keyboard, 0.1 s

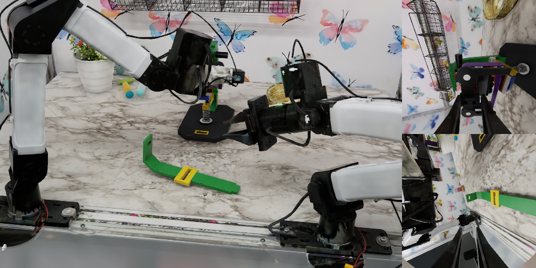R 54 464 871, -83 37 41, 25 92 -31, 23. L 0 417 1097, 20 21 96, -6 98 -21, 30. Camera 617, 0 48 88, 100 0 0

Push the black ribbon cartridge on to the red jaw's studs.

L> w1 x11
